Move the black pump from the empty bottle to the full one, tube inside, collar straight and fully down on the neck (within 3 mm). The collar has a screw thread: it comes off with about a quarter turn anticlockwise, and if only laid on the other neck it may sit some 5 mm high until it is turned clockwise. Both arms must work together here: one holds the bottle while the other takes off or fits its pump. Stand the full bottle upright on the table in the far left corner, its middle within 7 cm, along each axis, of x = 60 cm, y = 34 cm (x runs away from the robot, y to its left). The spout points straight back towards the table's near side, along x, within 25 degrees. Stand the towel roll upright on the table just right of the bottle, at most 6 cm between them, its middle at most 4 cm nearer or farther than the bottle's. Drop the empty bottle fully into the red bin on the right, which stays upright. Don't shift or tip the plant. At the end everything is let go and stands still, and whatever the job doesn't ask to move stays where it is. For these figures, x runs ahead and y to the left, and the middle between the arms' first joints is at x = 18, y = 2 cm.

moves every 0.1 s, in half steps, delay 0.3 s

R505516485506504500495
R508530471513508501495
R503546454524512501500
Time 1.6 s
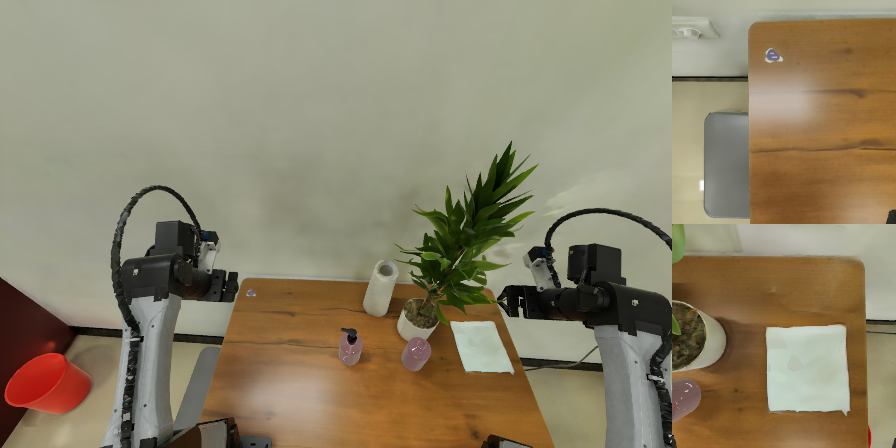C546 R612646336501587549600500497093 L436649342501589546600501495093

R500542452536514503500
R494534464542512503500
R481530475545510504500
R469530482545506504500
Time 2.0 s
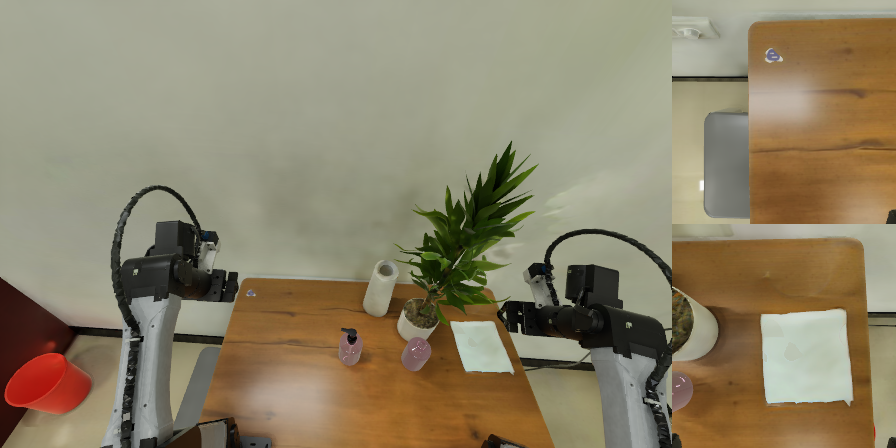C546 R612656327504585552600500492089 L436649342501589546600501495093

R461530483543504504500
R450524488543502504500
R444522490543502504500
R442524491541506505500
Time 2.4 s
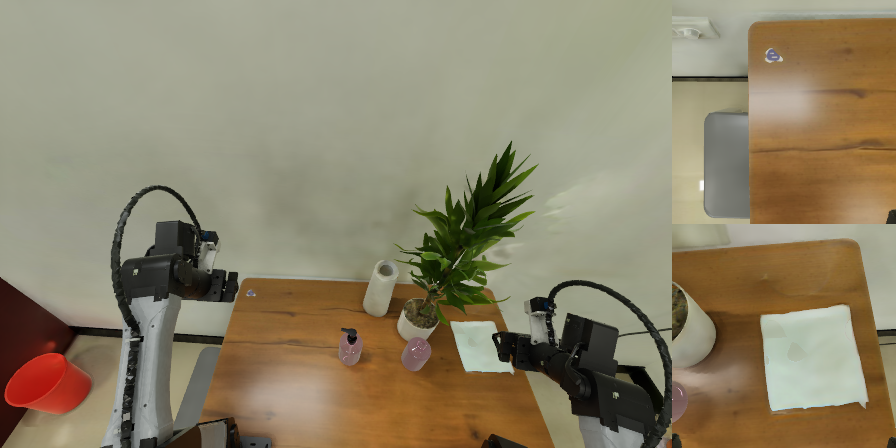C546 R609664319506576565599502488089 L436649342501589546600501495093

R471510497530512505500
R474502500528518506500
R475502501529524508500
R450514494533516506500
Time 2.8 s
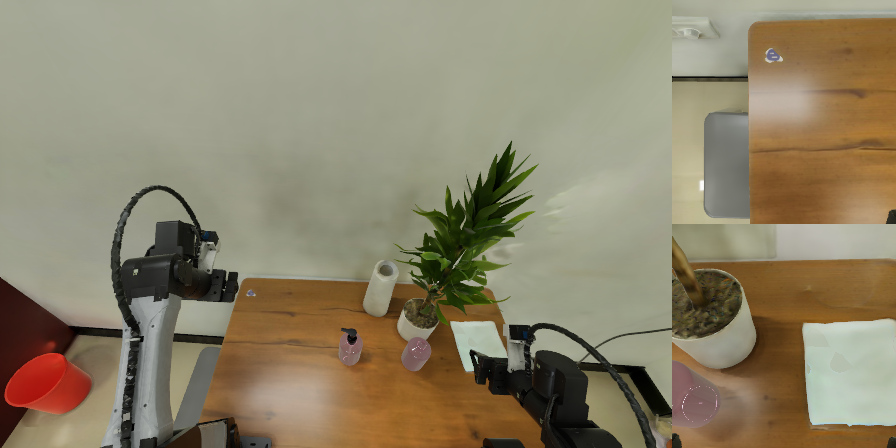C546 R594672314496562578600505501089 L436649342501589546600501495093

R484506498527526509500
R496500506530534510500
R490500508530536510500
R455514501528520506500
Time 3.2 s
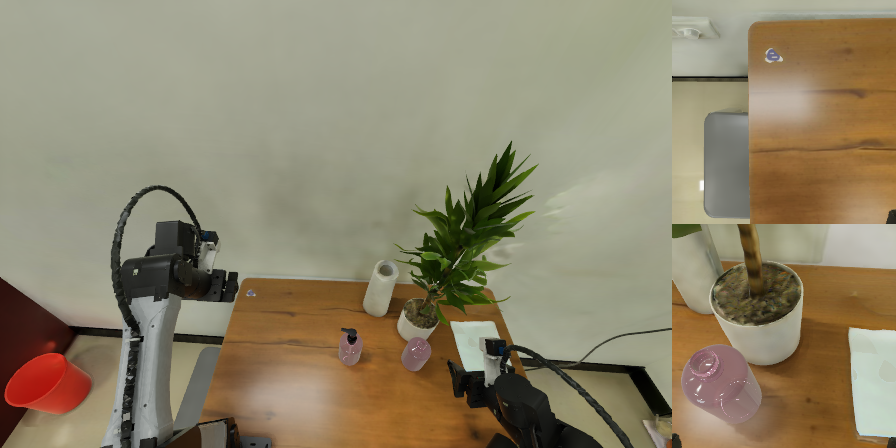C546 R583676312489556582599506509089 L436649342501589546600501495093

R474510504523522504500
R475504508525522507500
R462498509527518513500
R436506502528510510500
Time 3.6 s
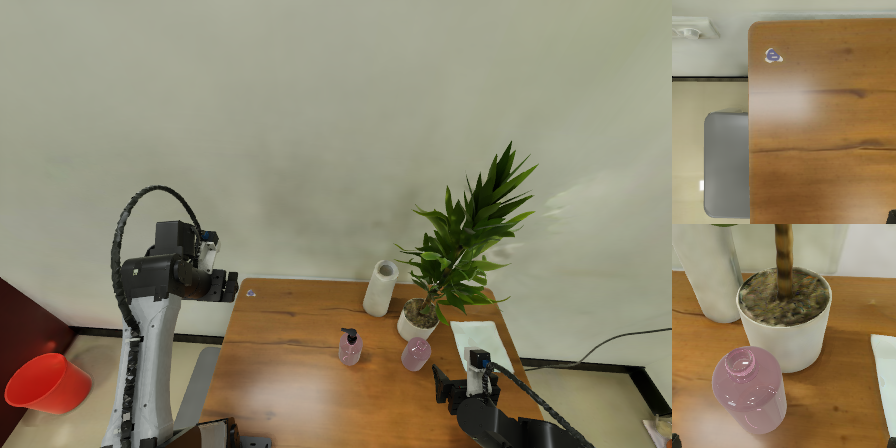C546 R574680310493549587600503506089 L436649342501589546600501495093

R454504503522508511500
R453502506522508513500
R445500507522506513500
R427506506523504508500
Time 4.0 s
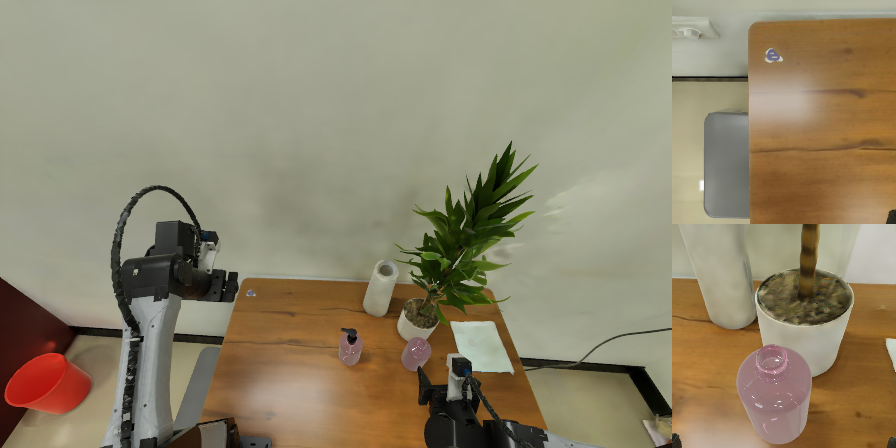C546 R567683310496543590600502504089 L436649342501589546600501495093

R444506505519504505500
R442498506519502510500
R435490509519502516500
R418500509521500509500
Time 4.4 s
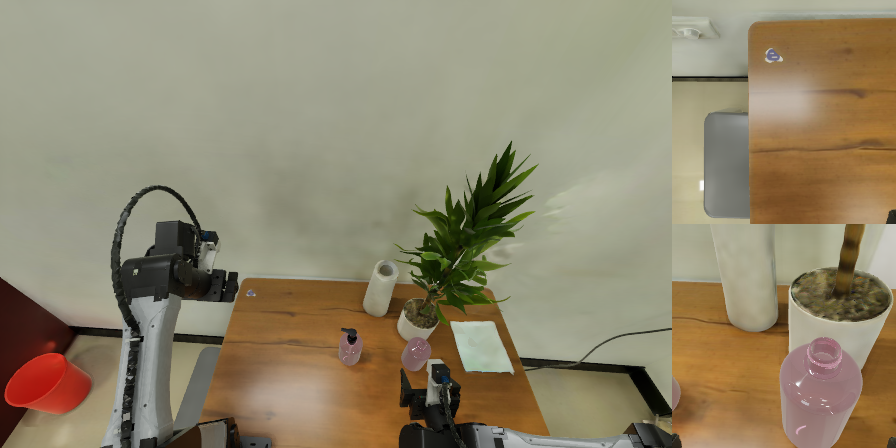C546 R557689310497538593600499504089 L436649342501589546600501495093

R434492507518500508500
R430488509518500508500
R425488511518502508500
R413502513519502503500
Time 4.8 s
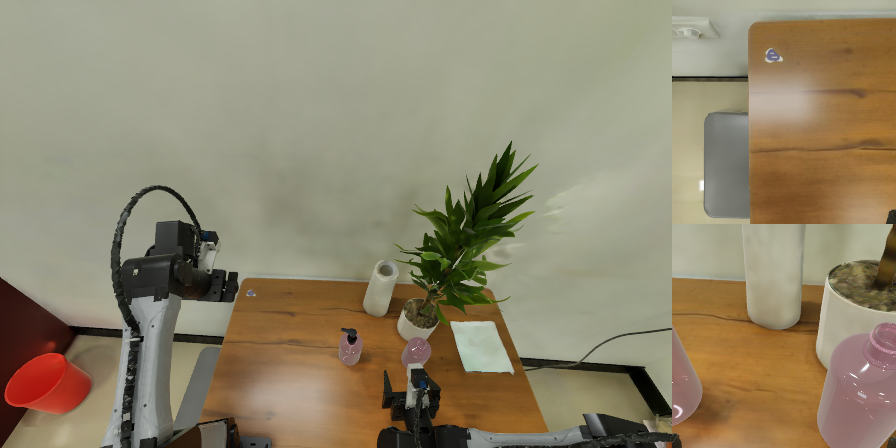C546 R547694311495533594600500505089 L436649342501589546600501495093

R435496511516502502500
R440494511517502504500
R441492513517502504500
R439500514515504500500
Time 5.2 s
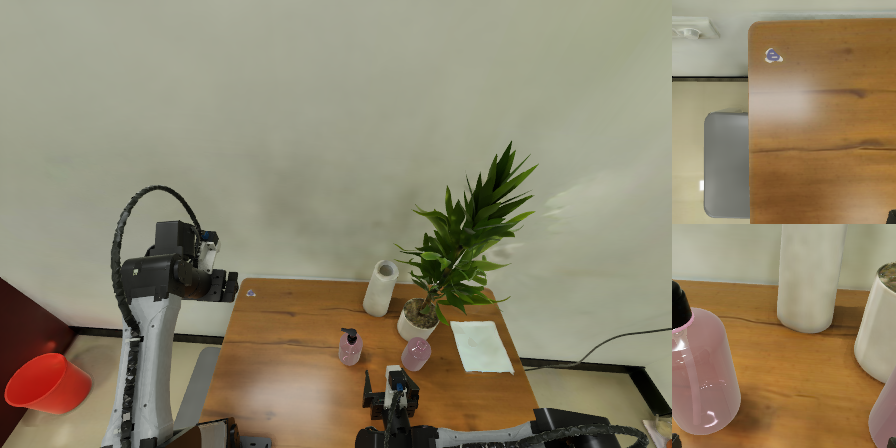C546 R536697312494529595600499506089 L436649342501589546600501495093

R448502514515504500500
R458496513513504501500
R466494512513504501500
R472492511511506500500
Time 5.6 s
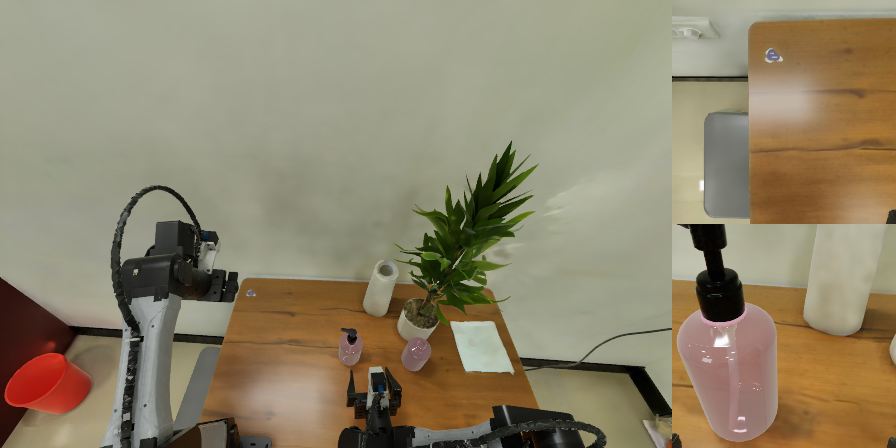C546 R527700313493526596600499507089 L436649342501589546600501495093

R478490511511506500500
R483492511511506500500
R487494512510508498500
R487496512510508498500
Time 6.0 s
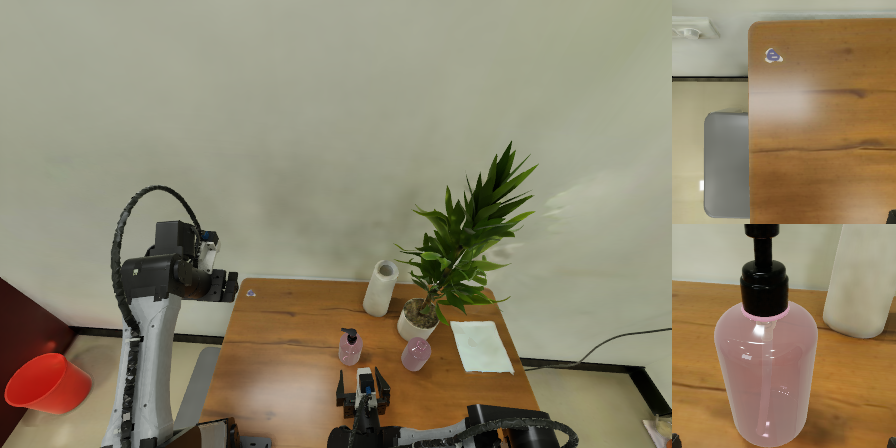C546 R522701314492523597600500508089 L436649342501589546600501495093

R487494512508508499500
R495492509508506499500
R499490509508506499500
R503490507507506497500
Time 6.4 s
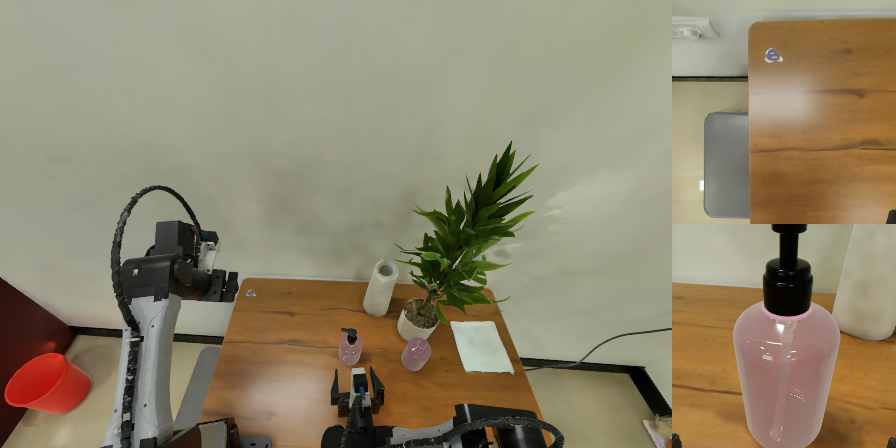C546 R519702315493522597600499508089 L436649342501589546600501495093

R505492507507506497500
R507494506507506497500
R507494506506506498500
R507494506506506498500
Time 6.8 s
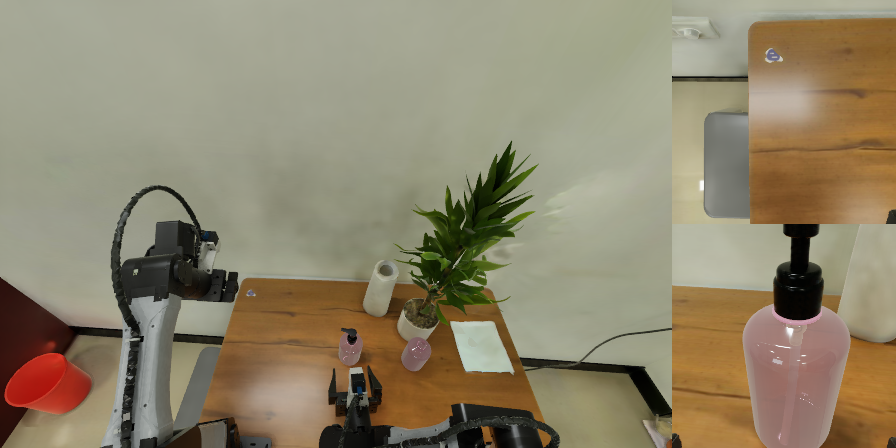C546 R518702315492521597600500508089 L436649342501589546600501495093

R504496505
hold
hold
hold
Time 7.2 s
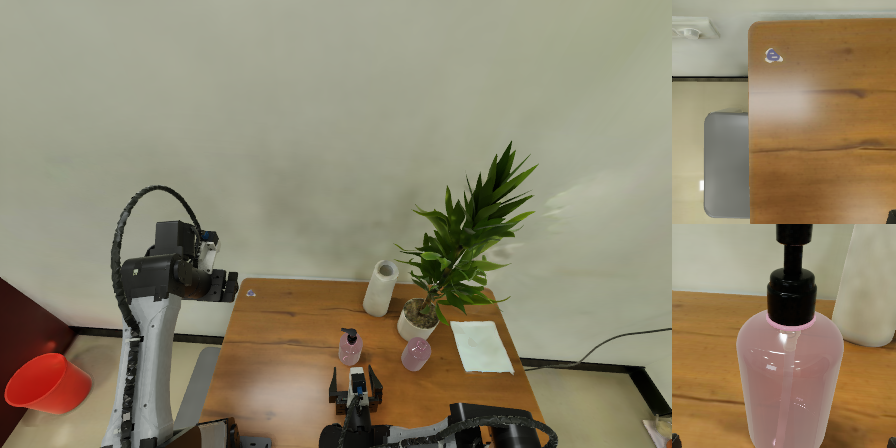C546 R519701316495519598600499505089 L436649342501589546600501495093

hold
hold
hold
R498518522504500500500 L509502496498508501460
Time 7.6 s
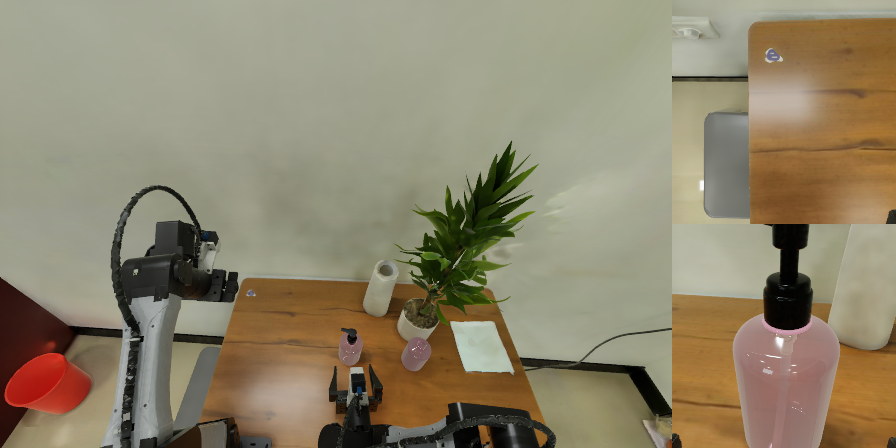C546 R519701316496518598600499505089 L436649342501589546600501495093

R497536546511500500500 L519504493499514503460
R500538548511498500500 L519506493499514503466
R497534553512496502500 L535510486496526506486
R482518557513492512500 L548508479497536508492
R478508548512490514500 L543504478499534507500
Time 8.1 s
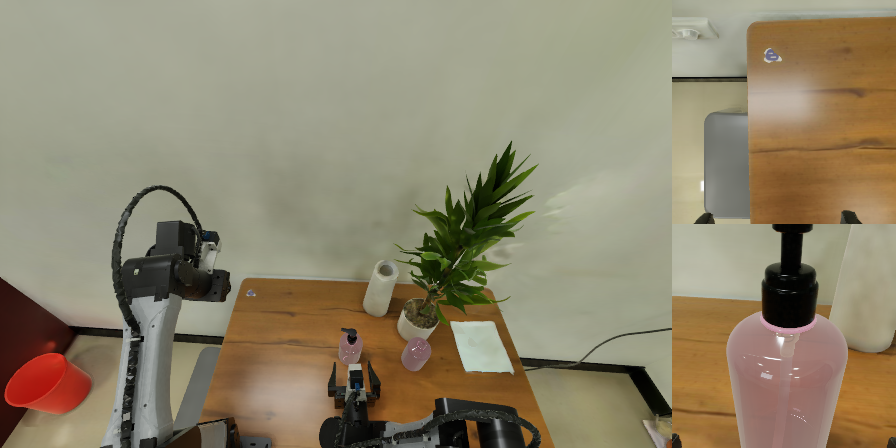C546 R520706320499516599600496502089 L437649342501589545600502493051

R481500540509488512500 L545506471497538510500
R473480528506486515500 L550510469496542510500
R473478517503486514500 L561514465494550511500
R478490509501488508500 L561516463493552514500
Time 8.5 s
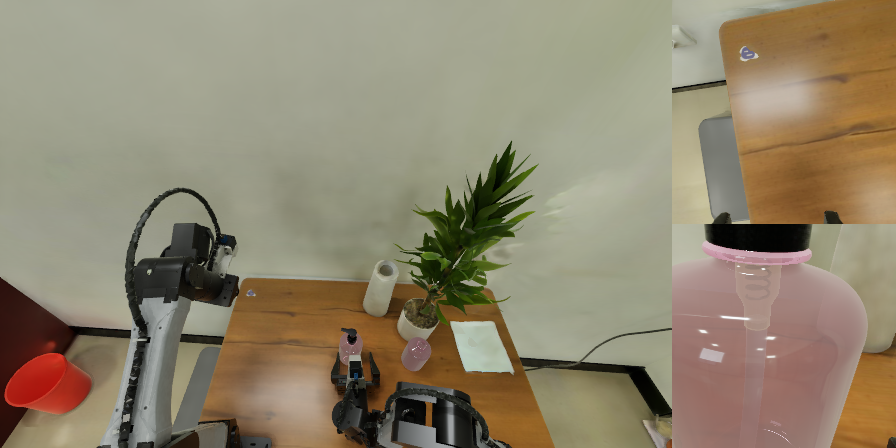C546 R522714330502510599600493499089 L443651340506590543597505477040

R483498500500490504489 L555516461493552514500
R484500498500490504489 L555516461493554514500
R486502497499490503472 L553516460493554516500
R488502496499490503477 L555516459493554516500
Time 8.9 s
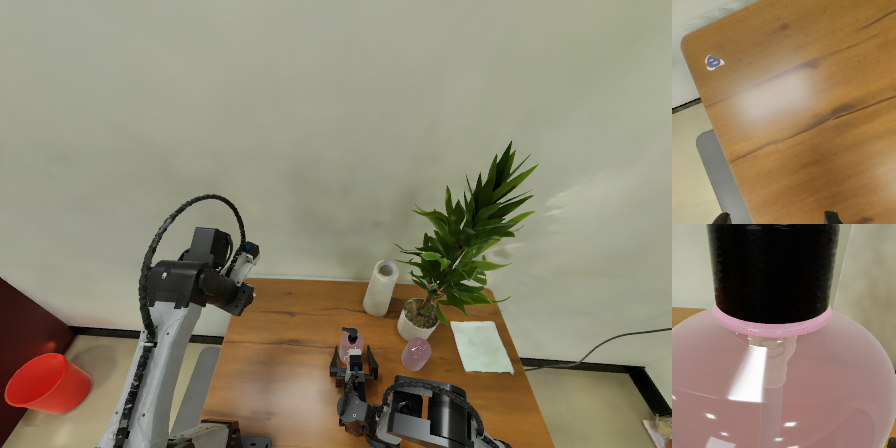C546 R520711332500508600600497501086 L453653337512591540589508456040

R488490496499492503488 L553518460493552516500
R489478494501494502494 L551518460493552516500
R472462479500494500494 L550520463493552516500
R455448464500494500494 L550522463493552516500
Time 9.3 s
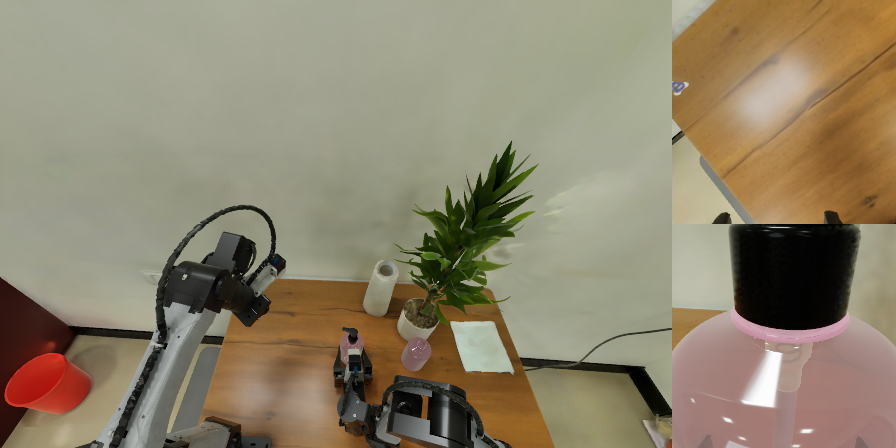C546 R519711332497508600600498503062 L463655333516593534573512433040

R434452449499494503504 L545524467491548516500
R427466441500496506500 L539524469491544516500
R443486449 L531520475493538514500
R464514458 L534520471493540514500
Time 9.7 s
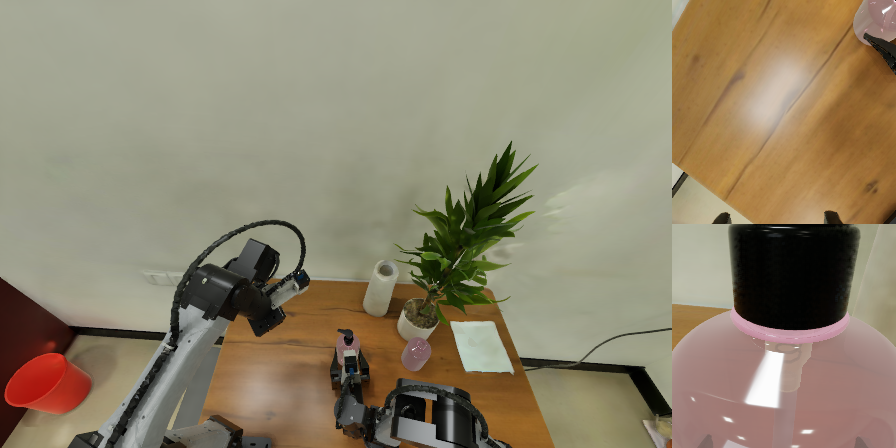C546 R514708330494509599600496507061 L472656329519594529552515416040

R477538468501508497500 L539520469493544516500
R492550480500508496500 L547520466494550517500
R503544486500506496500 L549520467494552517500
R509518494501506502500 L548516468496552517500
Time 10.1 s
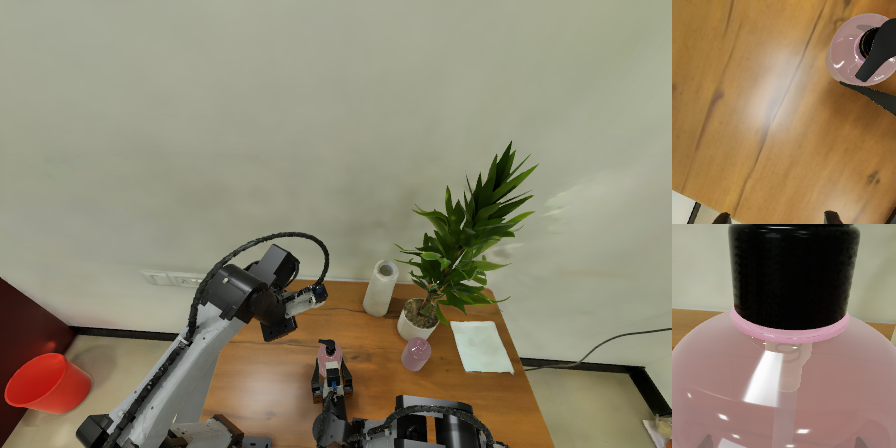C546 R502707321489509599599500511061 L481659325520595522530516406040

R509512496 L543510472498548516500
R507512495 L528504478499538513500
R507512495 L522502480498532512500
R507512495 L517500483498528512500
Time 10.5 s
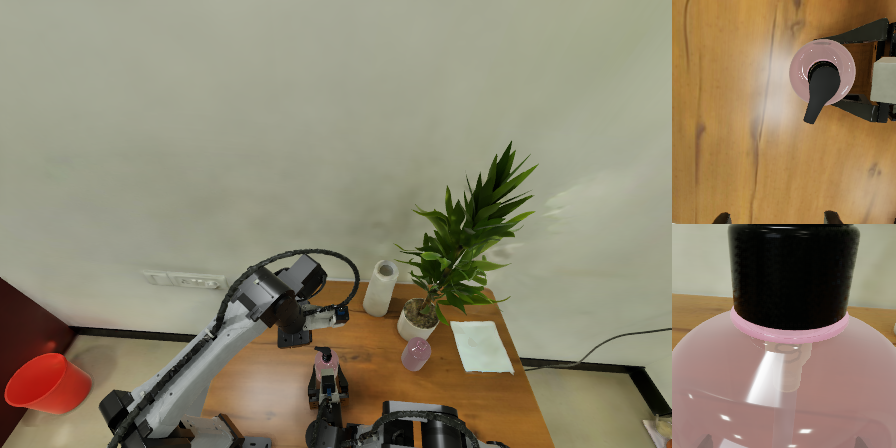C546 R501711320491508599600499509061 L489663322518597516506515401040

R507512495 L519500482497528510500
R507512495 L514502481497524510500
R507512495 L509500484497520510500
R505512496500500494500 L507500484497518510500
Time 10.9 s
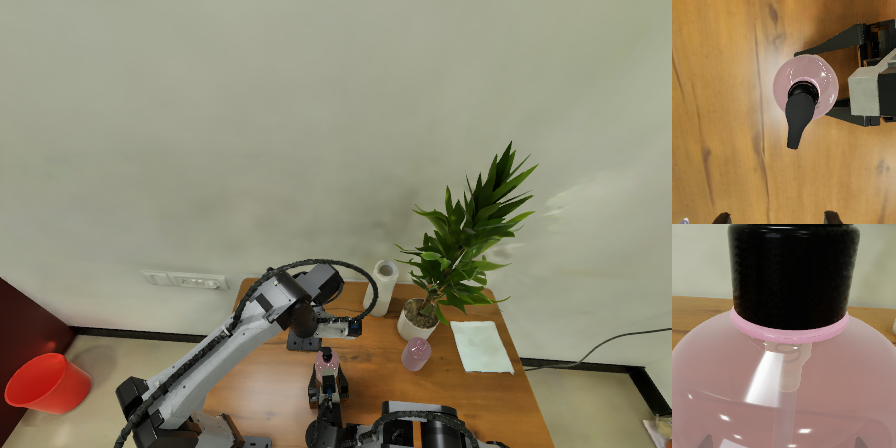C546 R502711320491508599600500509061 L494664320516598514490515402040

R505512496499500492500 L509500486499518507500
R503512497499500492500 L509500486497518508500
R504512499499500492500 L506500487497516508500
R502510499500498494500 L503498490499512507500
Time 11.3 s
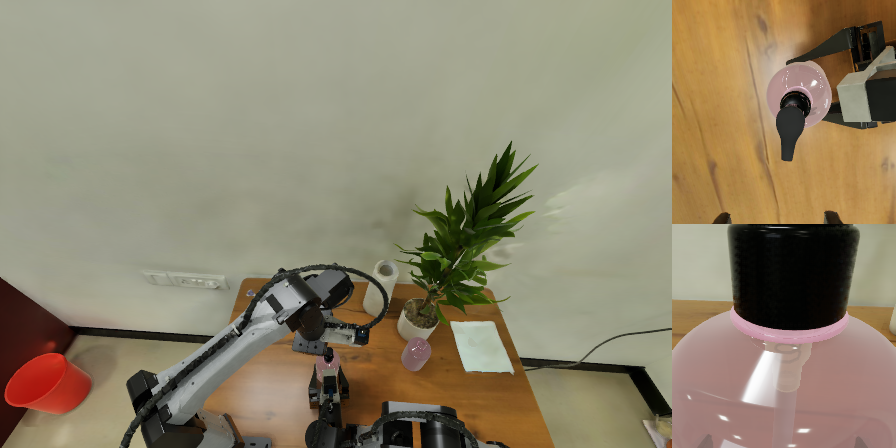C546 R502711320493508599600502507061 L498664318515598512479515403040

R502510499500498494500 L496498491498508505500
R502510499500498494500 L494498491498506505500
R502510499499498492500 L493498492498504505500
R502510499499498492500 L493498492498504505500
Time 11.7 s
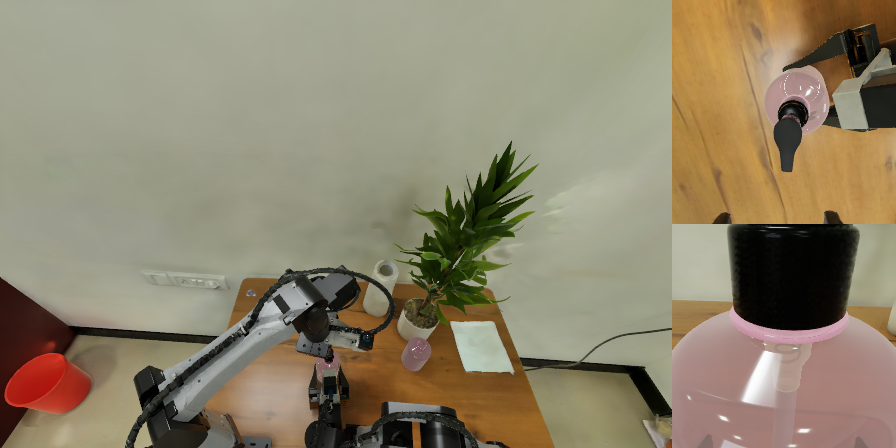C546 R502711320493508599600502507061 L499665318514598512474515404040

R502510499499498492500 L494498491
R502510499500498494500 L496498495
R502510499500498494500 L497500497
R502510499500498494500
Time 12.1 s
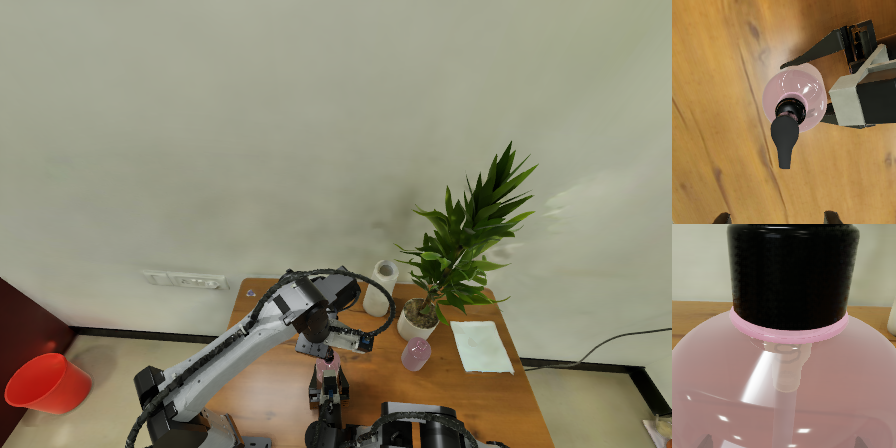C546 R502711320493507599600502507061 L499664317513598511473514405040

R502510499499498492500
R502510499499498492500
R502510499499498492500
R502510499499498492500
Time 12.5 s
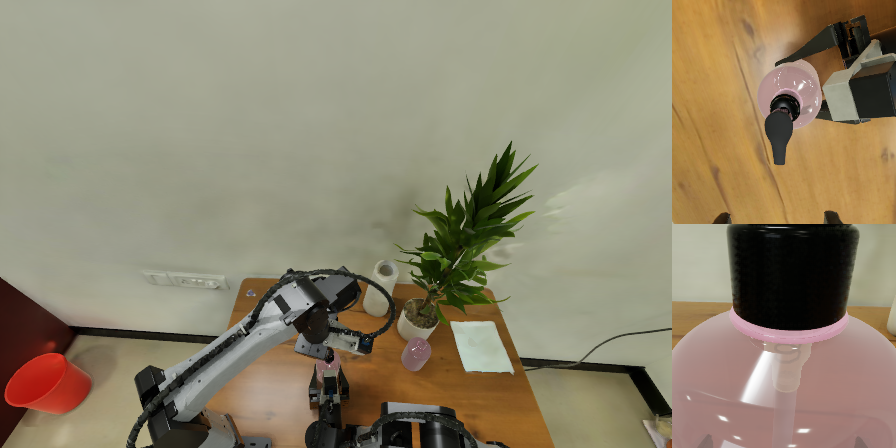C546 R502711320493507600600502506061 L499664317512599510472513405040

R502510499499498492500 L510528504494498507500
R502510499499498492500 L521556509486498514500
R502510499499498492500 L520554507488498513500
R502510499499498492500 L519566505488498513500
R502510499499498492500 L519570503491496510500
R502510499499498492500 L517574504491496510500
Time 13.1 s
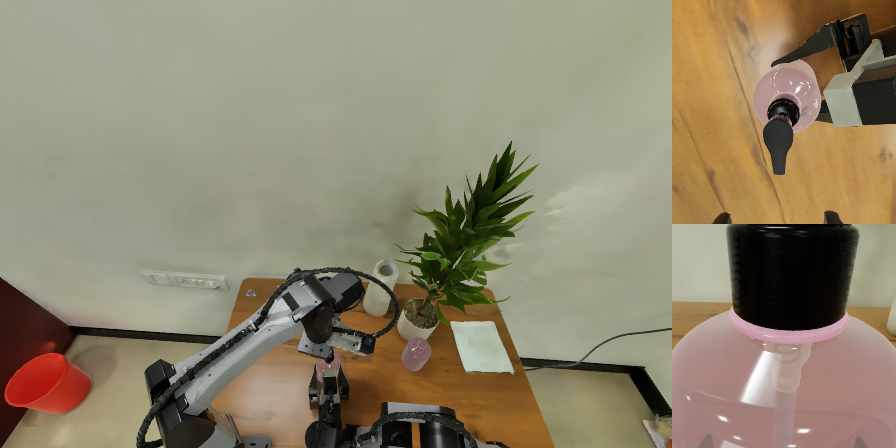C546 R502711320493507600600502506061 L500668318508599507471509405040

R502510499499498492500 L515586505492496507500
R502510499499498492500 L510592504496496501500
R502510499499498492500 L507568501
R502510499499498492500 L510548504502496495500
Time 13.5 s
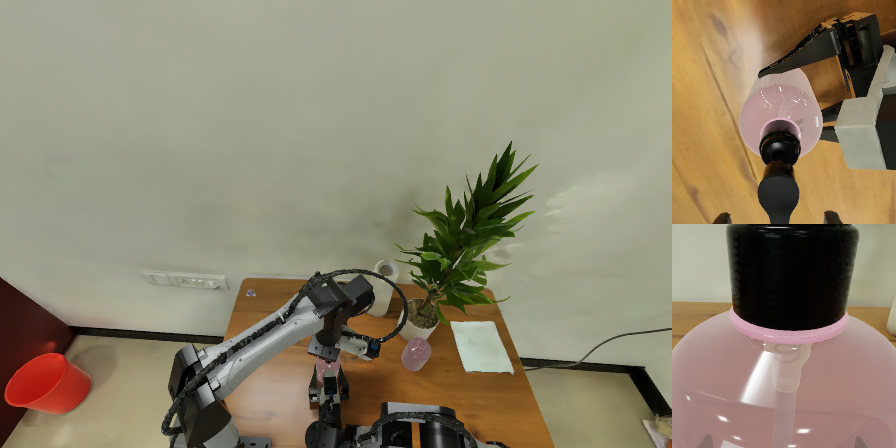C546 R502711320493507600600502506061 L502679318500600501470501405040

R502510499499498492500 L516530507505496491500
R502510499499498492500 L510522504504494494500
R502510499499498492500 L504514500501494497500
R502510499499498492500 L504506499
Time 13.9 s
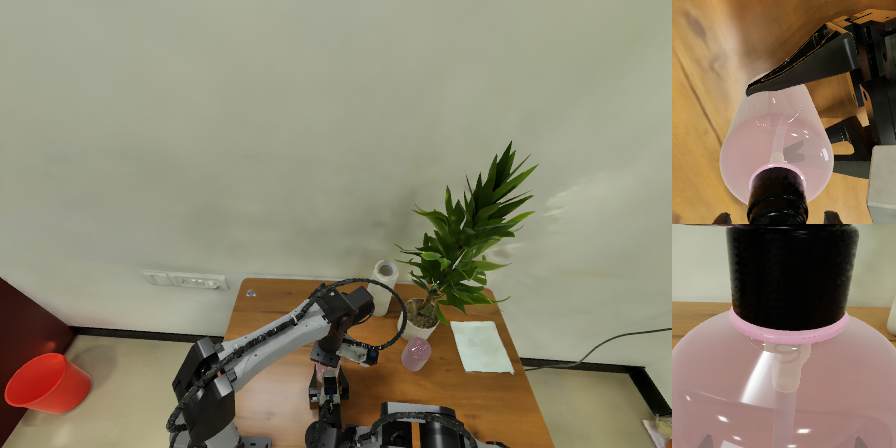C546 R502711320493507600600502506061 L503690318499600499470499405040

R502510499499498492500 L501504497
R502510499499498492500 L501504497499496498460
R502510499499498492500 L501504497499496498460
R500508500500498494500 L501504502501498497476
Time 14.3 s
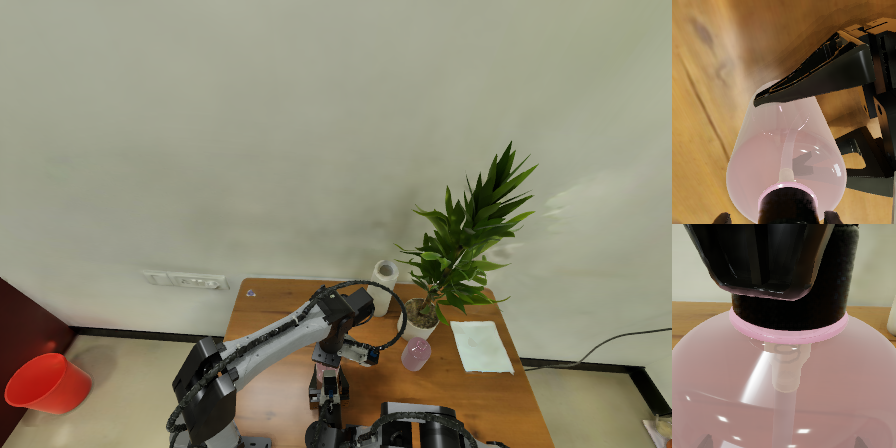C546 R502711320493507600600502507061 L503691319499600500471500404040

R500508500500498494500 L501504502501498497476
R500508500500498494500 L501504502502498499476
R502508499498498494500 L501502502502452499490
R502508499498498494500 L501500502502408499490
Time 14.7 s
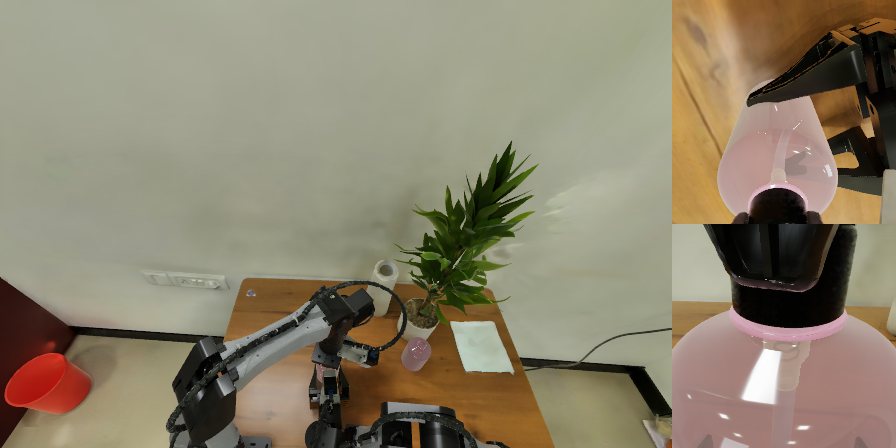C546 R502711320493507600600502506061 L503691318499600499471499404025

R502508499498498494500 L501500502502372499490
R502508499500498494500 L501500502500354500490
R502508499500498494500 L503498501500346500490
R502508499500498494500 L502498499500340500490
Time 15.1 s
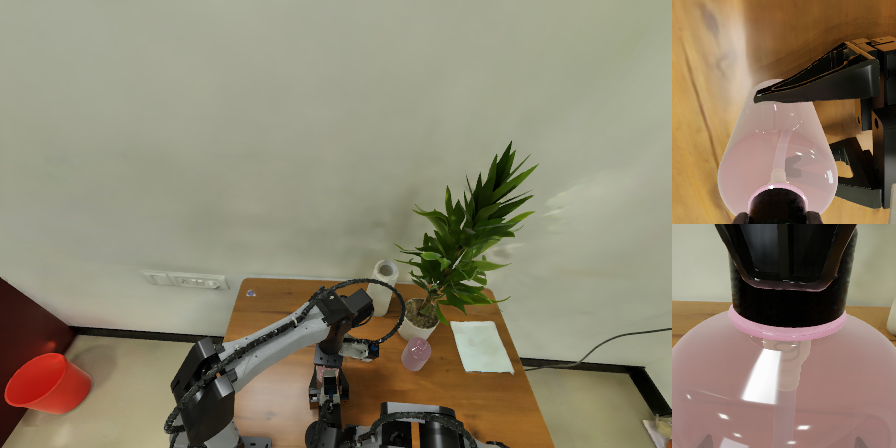C546 R502711320493507600600502506061 L503691318499600500494500400025

R502508499498498494500 L502496499500338500490
R502508499498498494500 L502496499500338500490
R502508499500498494500 L504478499499382498490
R502506499500498494500 L504462499497426499490
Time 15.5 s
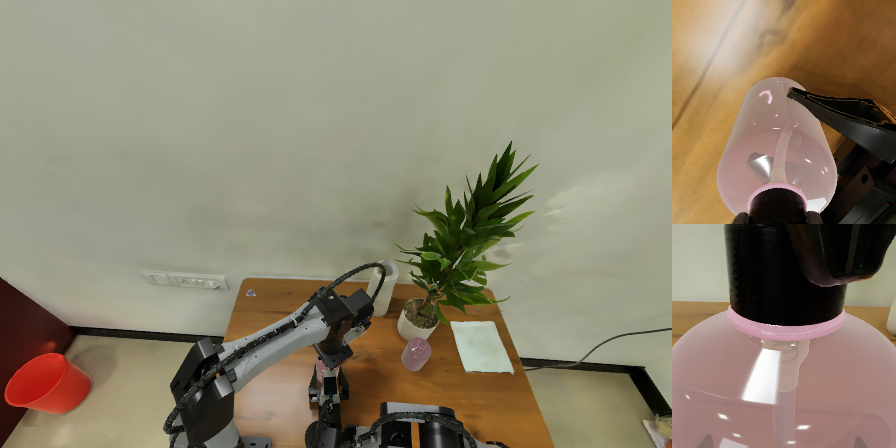C546 R502711320494507600600502506061 L503691318498600501570502429025

R502506499500498494500 L504436499500462500490
R502506499500498494500 L504414499503482501490
R502508499500498494500 L499404492510492504490
R502508499498498494500 L489404483516498507490
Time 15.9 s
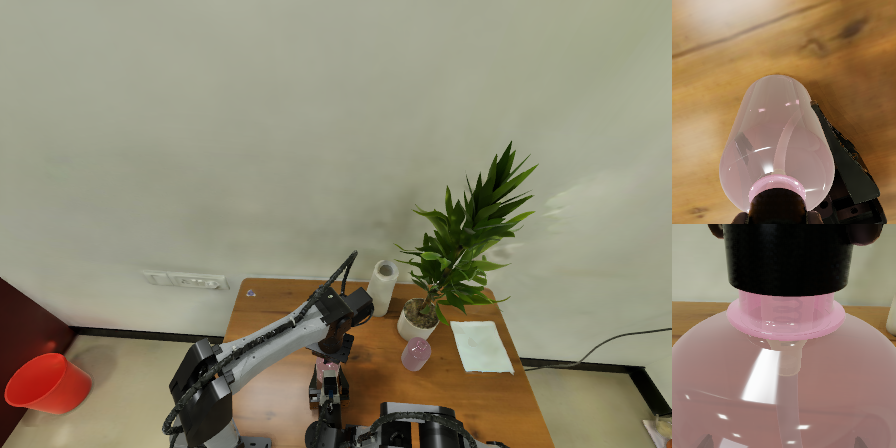C546 R502711320494507600600502506061 L503687318498600501595502469025

R500506500498496494500 L477410475523500504490
R499506498498496494500 L465410471529500497490
R497506499498496494500 L457404468531500486490
R497506499498496494500 L451398468530500477490
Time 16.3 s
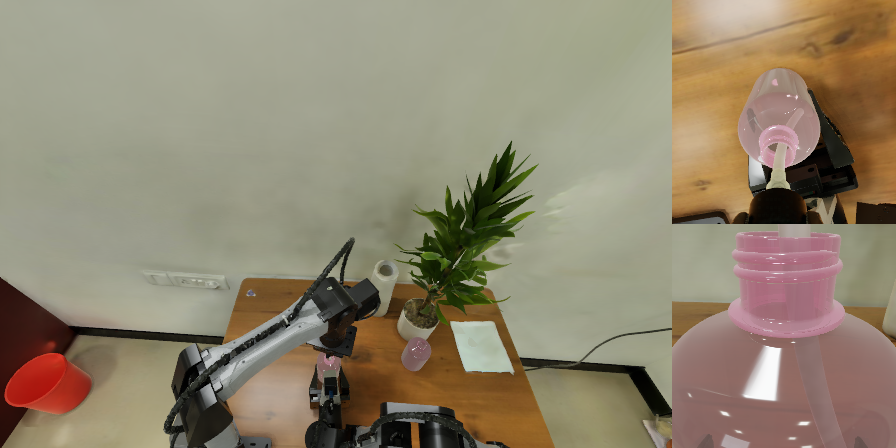C546 R503711320495507600600502505061 L504676317497600507596505472025

R498506501498496494500 L455404473526502474490
R496506500498494494500 L458416476525502475490
R496506501498496494500 L471448486517502489490
R496506500498496494500 L481472495510502498490
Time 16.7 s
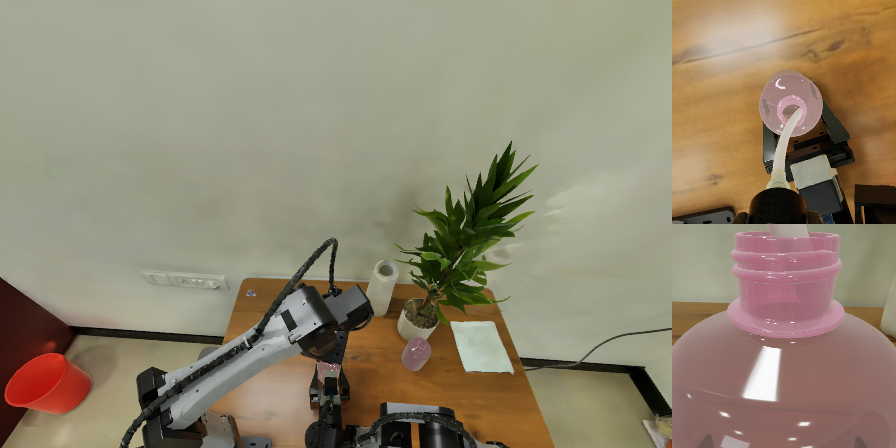C546 R503711320495507600600502505061 L499662312506597522596500472025

R498506501499496496500 L487488501506500504490
R498506501499496496500 L490492502504500505490
R498506501499496496500 L490494502
R498506501499496496500 L490494502
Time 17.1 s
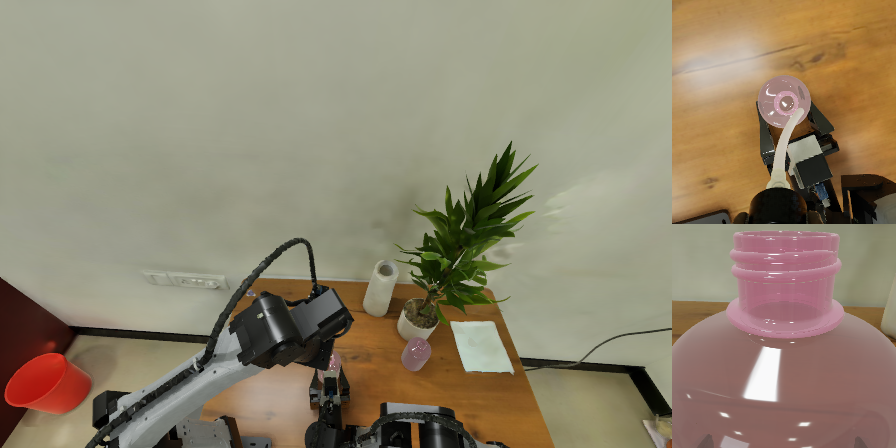C546 R503711320495507600600501505061 L496655309516594529596493472025

R498506501 L492494501
R498506501 L494492502
R498506501 L498494501
R498506501
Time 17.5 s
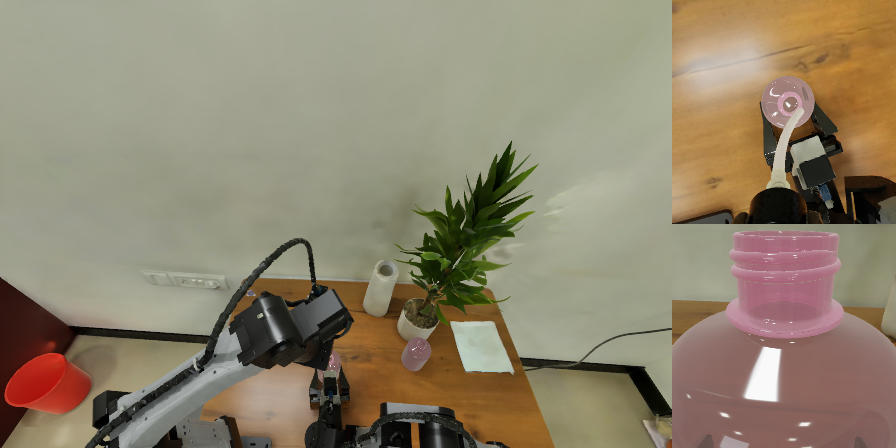C546 R503711320495507600600501505061 L495655310514594530596495472025

R498506501
R498506501
R498506501
R507490491497494497500 L497502499499498498490
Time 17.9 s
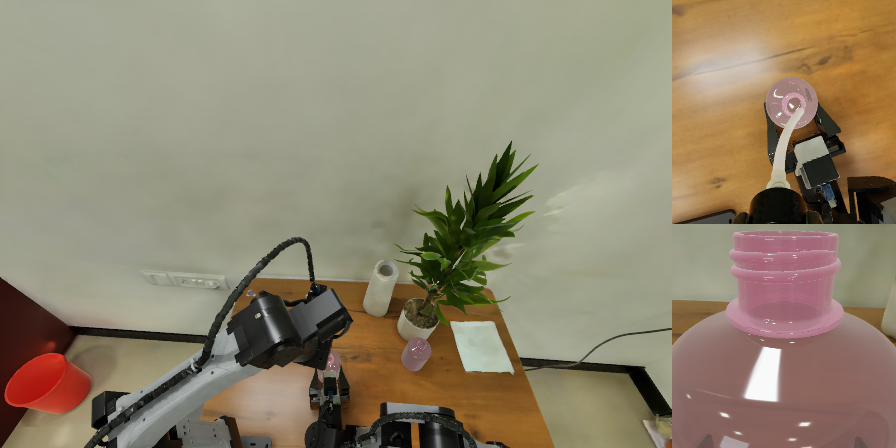C546 R503711320495507600600500505061 L494654310513594531596495472025

R516474481494492496500 L495502498498492494490
R540460471488488496500 L488502498496486491490
R554448468484486498500 L483502496496478489490
R562436471482486503500 L481502495494474485490
R538440483486492512500 L485500495494478485490
R535430486485494521500 L485502495493476483490
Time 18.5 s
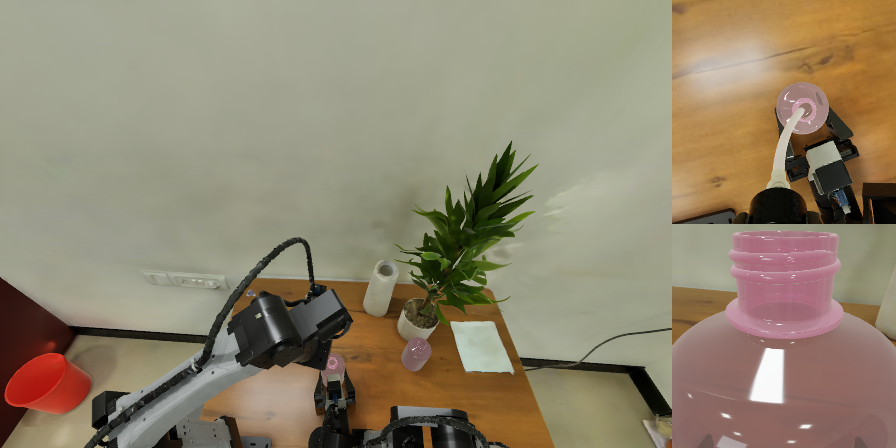C546 R509710315489513599599491512061 L493654310513594530597495475025

R542430486483494522500 L487502494491474482490
R559424481480492521500 L484504493491470482490
R540426486486494525500 L489502494491474484490
R540432488486494523500 L489502494493474481490
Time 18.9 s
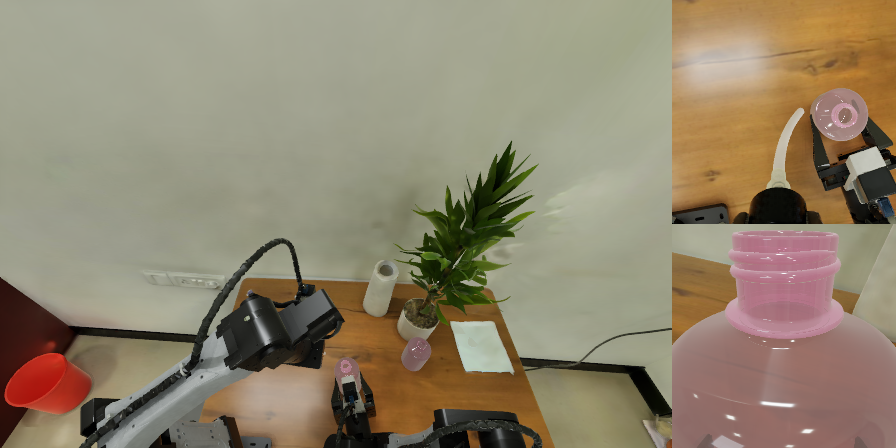C546 R518707312486522596597486518061 L491654309514594531598491484025

R549440487483494517500 L487502494493472481490
R563434486481494516500 L483504494490470480490
R541434490487496520500 L489502494491476484490
R546442490485496517500 L489502494491474482490
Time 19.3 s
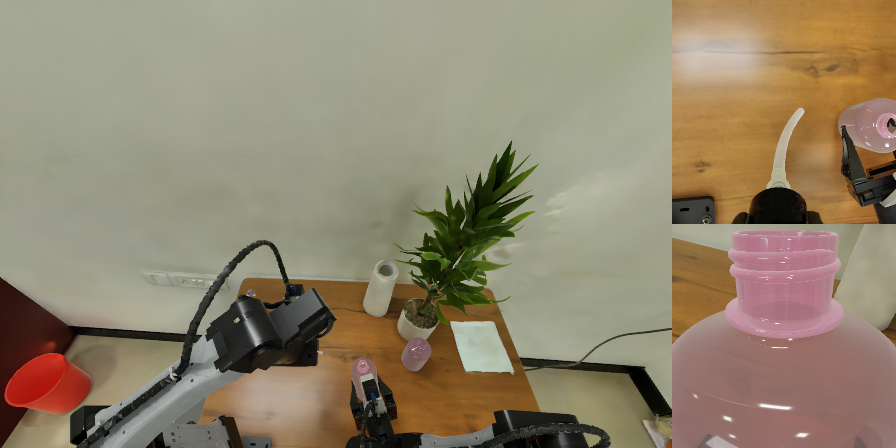C546 R530702309481533592596486524061 L488654309515594530599485497025

R556452490483496511500 L490502491491474482490
R571448489478496511500 L484504491490470480490
R552448494484498515500 L488502492493476483490
R557456497485498510500 L488502492491474484490
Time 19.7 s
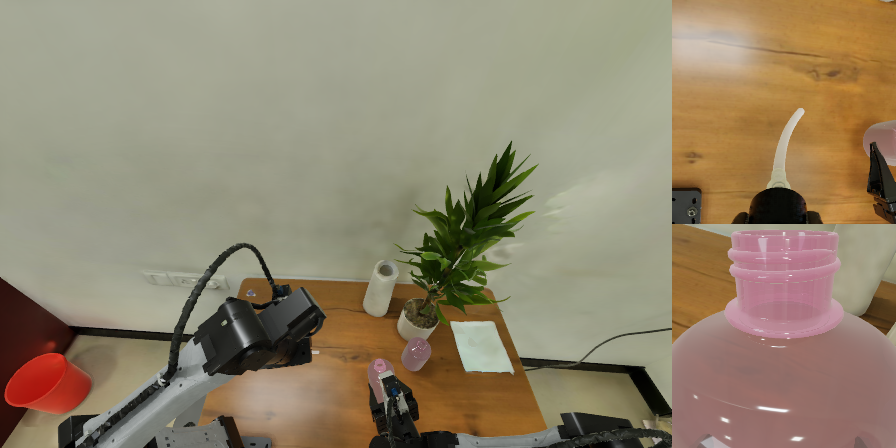C546 R538697306479541589595488528061 L486654309517594530598480507025

R566462497483498507500 L490502491491472482490
R578456497481498507500 L486504493489470483490
R558458499487500510500 L488504492491476484490
R558462500487498505500 L487502490491476484490
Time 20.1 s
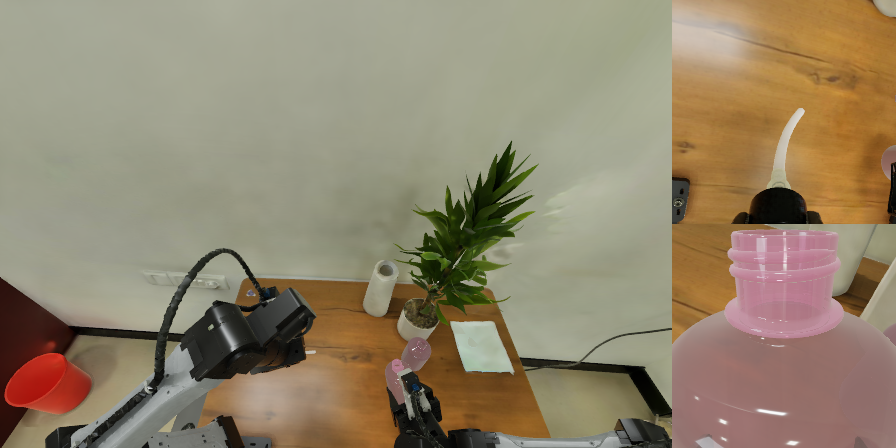C546 R550693304477552582594489533061 L483653308518594530595475520025

R560462500484498504500 L487502488489474483490
R569450500484498509500 L485502489489470483490
R546442501491496516500 L487504490490476485490
R547448499492494512500 L487506488490476485490
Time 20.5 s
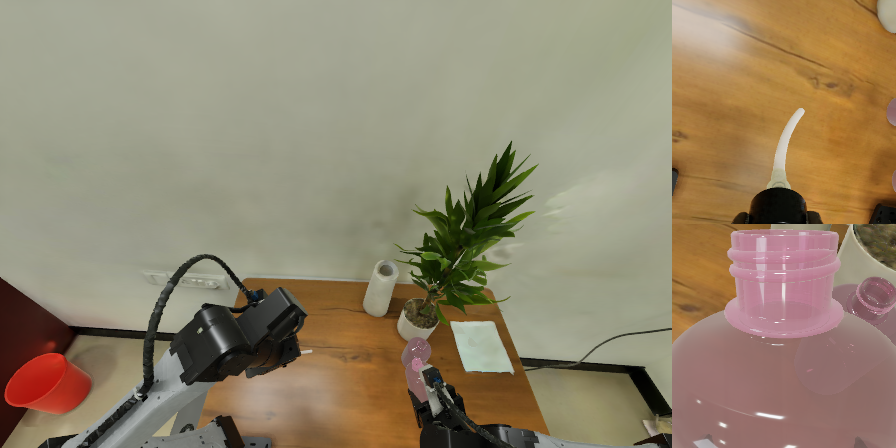C546 R564694303482563576593487533061 L481653308520593530590470532025

R551456499490492508500 L486506486488476486490
R565450502489494511500 L484504487488472486490
R539446501497488514500 L488504487488478487490
R530448501501480513500 L490506487489482489490
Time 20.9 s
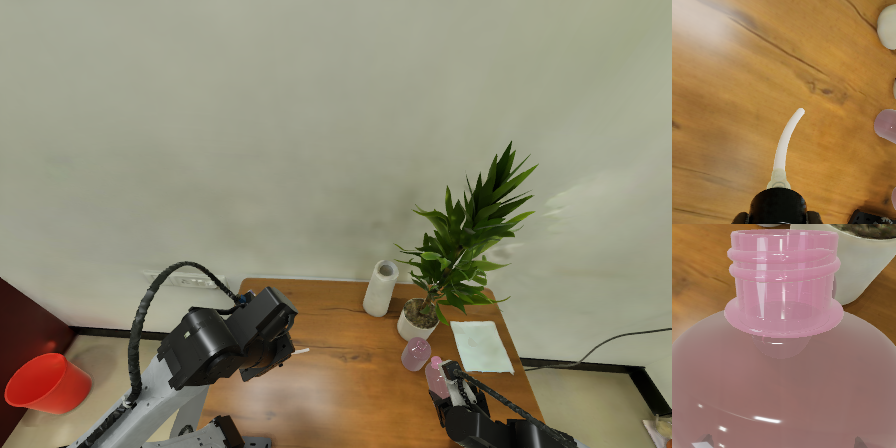C546 R574692302485570570594488532061 L479653307522593531585467541025

R526450500504470511500 L493506488492486490490
R547444509508476510500 L493508488492486490490
R517436515522464506500 L494506490493490492490
R506440521525448499500 L496506491493492494490
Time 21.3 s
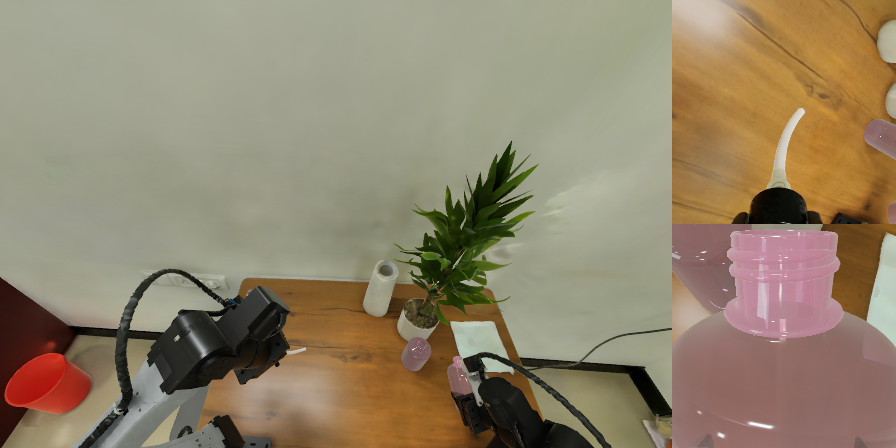C546 R591694300493583555598494521061 L477652307523592531579464550025

R523446525525450492500 L499506492493494494490
R561450527525466486500 L501506491493496494490
R549450530529466480500 L501508491494496496490
R554458528528466474500 L500506494496498495490
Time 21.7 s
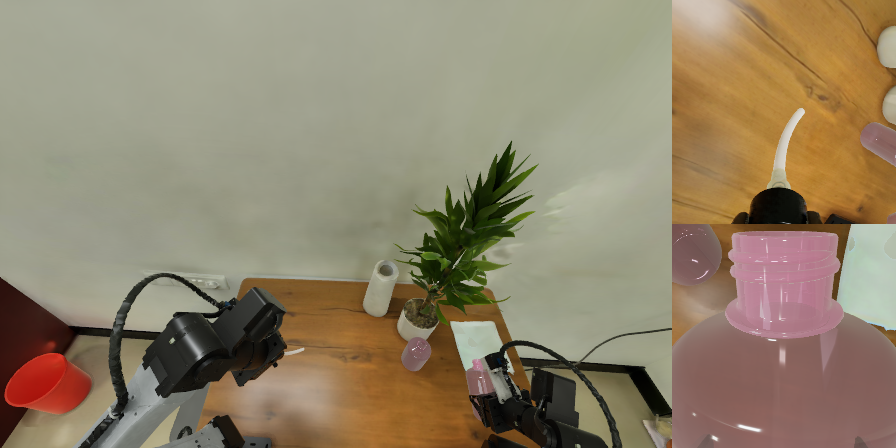C546 R598693298487587548598503520061 L476652306523592531576463553025

R571464526524474469500 L500504496
R597470522518486469500
R582470523518488469500
R590474520518490465500
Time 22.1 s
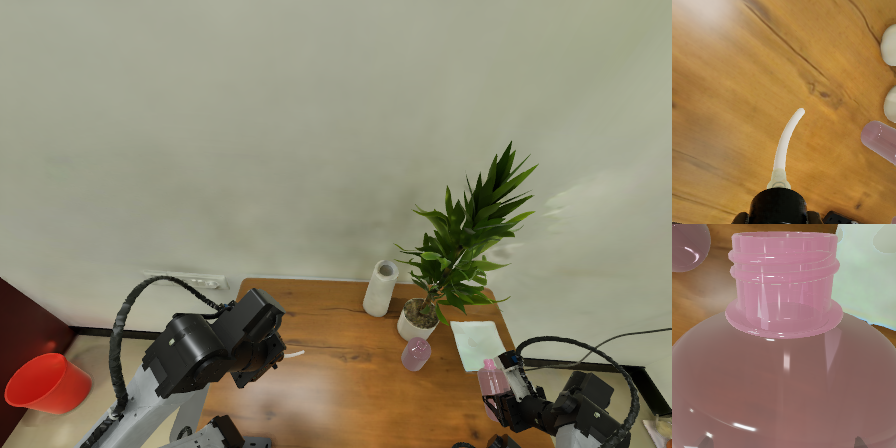C546 R605693298481587545596508526061 L476653306524593529575463555025

R602480517517492463500
R619484513513498462500
R605484514511496463500
R607488509510498461500
